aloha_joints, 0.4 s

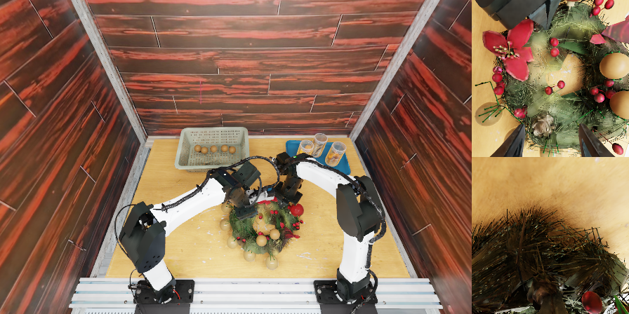R joints 25 113 85 -67 -13 62, 296 -124 67, -18 16 -97, -61 -79 -2, 0. L joints -47 97 79 -53 9 28, 245 10 146, 12 -35 -93, -97 -24 -4, 56. Camera -126 55 892, 64 1 -77, 0 -100 -1
[-0.821, 1.685, 1.387, -0.921, 0.150, 0.489, 0.60, 0.443, 1.967, 1.481, -1.171, -0.224, 1.090, 0.00]

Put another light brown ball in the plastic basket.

[-0.981, 1.648, 1.400, -1.006, 0.185, 0.537, 0.60, 0.441, 2.016, 1.430, -1.094, -0.197, 1.082, 0.01]
